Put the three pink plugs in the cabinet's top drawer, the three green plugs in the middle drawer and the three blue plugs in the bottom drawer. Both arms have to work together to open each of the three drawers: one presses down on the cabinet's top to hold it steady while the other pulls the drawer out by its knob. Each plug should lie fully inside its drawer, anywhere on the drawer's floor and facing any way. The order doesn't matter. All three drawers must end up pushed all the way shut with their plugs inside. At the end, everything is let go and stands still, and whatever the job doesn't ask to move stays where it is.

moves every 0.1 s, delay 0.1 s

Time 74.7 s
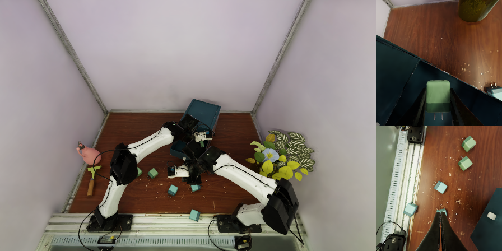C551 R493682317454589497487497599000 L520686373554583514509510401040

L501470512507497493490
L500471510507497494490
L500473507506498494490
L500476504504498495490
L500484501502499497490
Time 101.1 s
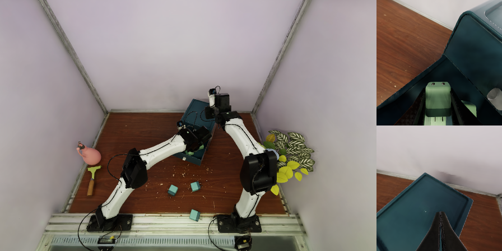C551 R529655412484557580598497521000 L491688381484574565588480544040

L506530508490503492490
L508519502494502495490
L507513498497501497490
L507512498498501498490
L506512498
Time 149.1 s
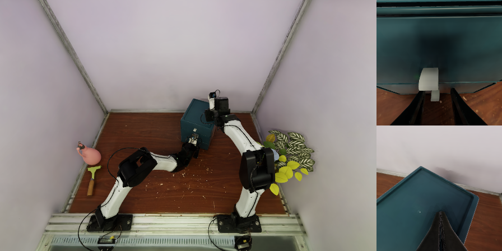C551 R530663414485558580598497520000 L510709390537544582592497460047

R502520495493500498500 L499495505
R502520495493500498500 L499494506502499498500
R502519495493500499500 L499492506503499497500
R502521493492500498500 L493494493502498497500
R502523491491500498500 L487496480501496497500
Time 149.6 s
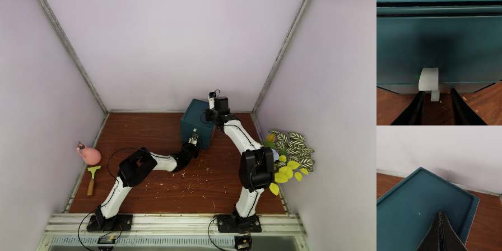C551 R530663415485558580598497520000 L510709390537543582592497460047

R503513488489500498500 L477495463494497502500
R504502486488500497500 L472488452487497507500
R505485479490500498500 L488463459488501503500
R507469472494500499500 L500450471489503499500
R507465470499500500540 L500465486494502499500
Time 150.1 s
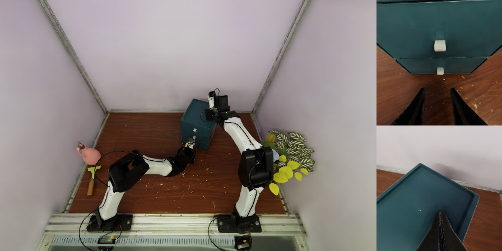C551 R530663413486564575598497521000 L503706379534552578592498462047

R508460469503500501540 L499484494497501500500
R505460478507500501536 L497496495
R503460488509500502511 L498498495
R501460497511500502506 L498497495
R501459500512500503500 L498497495
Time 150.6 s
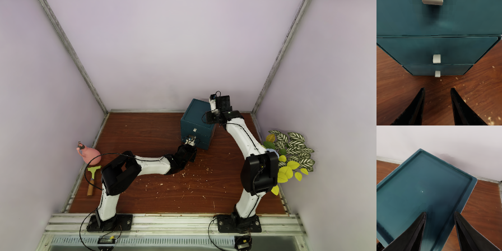C551 R532663405487571569598497521049 L504700378535554577592496461047

R501459500512500503500 L498497495
R501459500512500503500 L498497495
R500461501512500502500 L499496496
R499467502511500502500 L499496496
R499478504508500502500 L499496497
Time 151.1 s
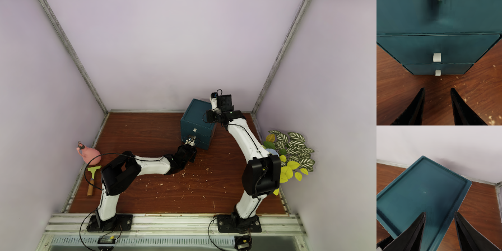C551 R532657404486567573598497521050 L503701377534554576592497461047

R500490505504500501500 L499497498
R500499504
R499502503
R499502502
R499502502
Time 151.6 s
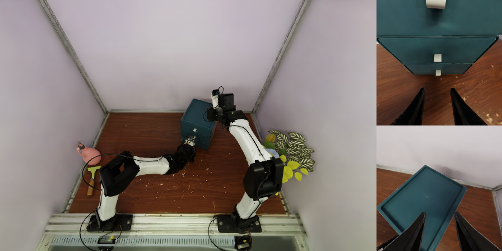C551 R532652404486563576598497521050 L503700377535554576592496461047

R499502502
R499502502
R499502502
R500502502
R500502501
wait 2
